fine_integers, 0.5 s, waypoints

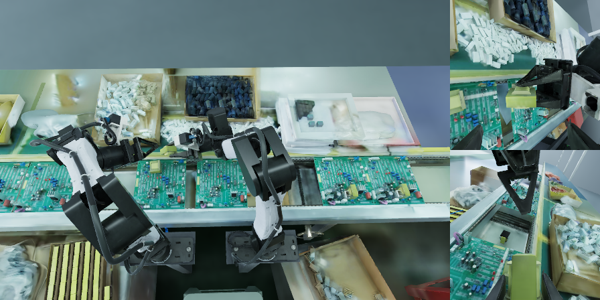R 292 128 125, -11 98 -19, 94 16 30, 31. L 262 192 184, 49 -66 -56, -13 -69 71, 78. Camera -118 -26 872, 48 -2 -88, -2 -100 1
29180,12818,12526,-10602,-16352,-12417,3131,26218,19220,18447,22423,1097,6644,7765

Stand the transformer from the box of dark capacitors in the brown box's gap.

28814,13175,14525,-9924,-16552,-12880,0,26228,19210,18453,22420,1092,6641,7682
